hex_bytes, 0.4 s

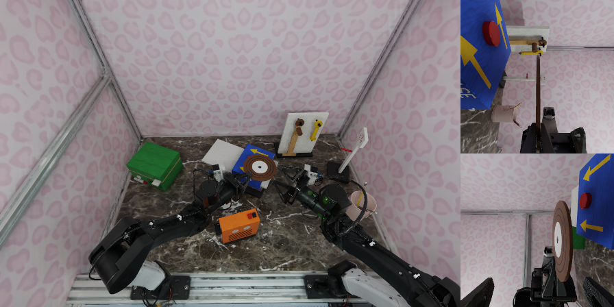R 169 612 402, -72 0 69, -1 100 0, 92. L 68 646 427, 76 1 65, 0 -100 1, 3. Camera 887, 0 77 64, 100 0 0

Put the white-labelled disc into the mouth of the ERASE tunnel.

8008008008008008000008017FE803800800800FFF
